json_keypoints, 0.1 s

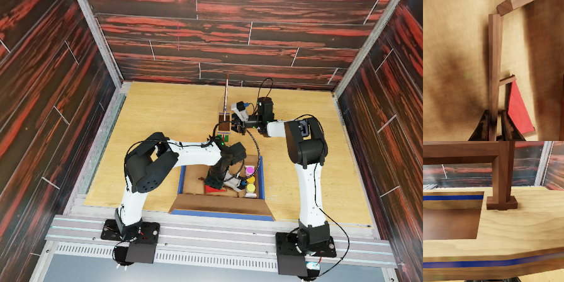R 458 -4 94, -1 99 -15, 100 0 -2, 20. L 206 15 17, -1 2 -100, -96 29 1, 13. Camera -159 16 883, 55 3 -84, 7 -100 1
{"right": {"points": [458.4, -123.2, 111.7, 437.8, -4.6, 94.5, 477.5, -4.4, 93.9]}, "left": {"points": [207.1, 12.8, 136.6, 190.3, 19.8, 16.8, 222.1, 10.3, 16.4]}}

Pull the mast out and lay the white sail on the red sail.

{"right": {"points": [458.3, -123.2, 111.7, 444.6, -4.5, 94.4, 470.7, -4.5, 94.0]}, "left": {"points": [207.3, 12.5, 160.3, 190.8, 19.2, 40.5, 221.7, 9.9, 40.1]}}
